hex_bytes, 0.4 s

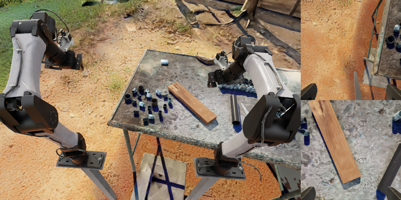R 320 516 561, -9 91 41, 98 1 20, 92. L -342 429 568, 2 88 47, 100 1 -6, 92. Camera 745, 0 75 66, 100 0 0

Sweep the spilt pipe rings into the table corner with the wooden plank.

88072CAAA8EA81062B000800800800800800800000
